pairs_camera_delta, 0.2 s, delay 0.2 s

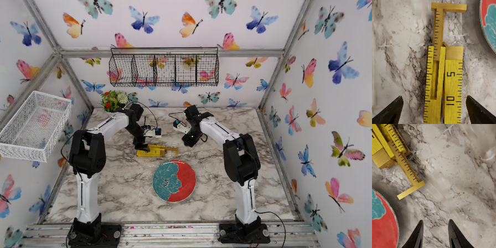R 9 97 949, -28 47 84, 58 -62 54, 33. L -197 103 970, 38 58 72, -1 78 -62, 88. Camera 884, 0 -63 -77

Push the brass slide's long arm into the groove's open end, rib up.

R: position x=+0 y=+0 z=+0 grip=+1 | L: position x=+8 y=+6 z=-8 rotation rx=-1.7 ry=+3.5 rz=-0.3 grip=+1
